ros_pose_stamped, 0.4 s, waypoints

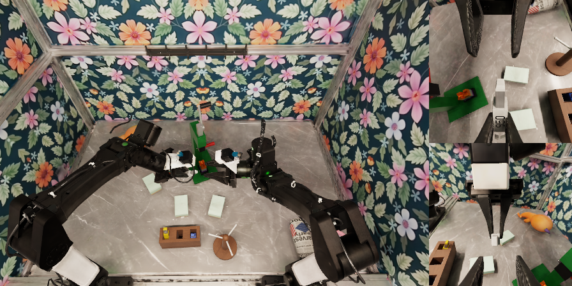R 296 -38 243, 10 98 -15, 98 -8 16, 34. L 299 40 217, 9 -70 -71, -98 6 -18, 13. Camera -125 -60 885, 64 0 -77, -1 -100 -1
right_pose: {position: {x: 0.2963, y: -0.0381, z: 0.2427}, orientation: {x: -0.518, y: -0.552, z: -0.519, w: 0.397}}
right_gripper: {position: 0.0344}
left_pose: {position: {x: 0.2989, y: 0.0398, z: 0.2170}, orientation: {x: 0.609, y: -0.694, z: 0.317, w: 0.216}}
left_gripper: {position: 0.0133}

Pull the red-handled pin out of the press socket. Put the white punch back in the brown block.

right_pose: {position: {x: 0.2953, y: -0.0371, z: 0.2398}, orientation: {x: -0.525, y: -0.552, z: -0.508, w: 0.402}}
right_gripper: {position: 0.0346}
left_pose: {position: {x: 0.3018, y: 0.0360, z: 0.2156}, orientation: {x: 0.601, y: -0.695, z: 0.315, w: 0.237}}
left_gripper: {position: 0.0000}
